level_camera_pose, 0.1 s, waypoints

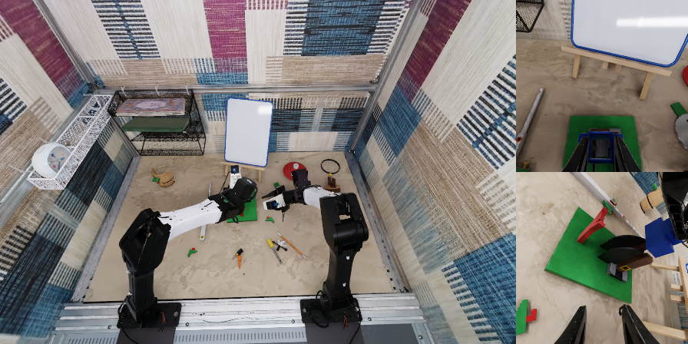R 26 837 506, -85 50 14, -24 -62 75, 30. L -90 772 538, -4 55 83, 100 -2 6, 24. Camera 902, -1 78 62, 100 1 0
R506709377415550514476438575030 L478693385496555583600498506024

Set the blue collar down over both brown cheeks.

R507709377415551514476439575030 L478691387494550586600499507000
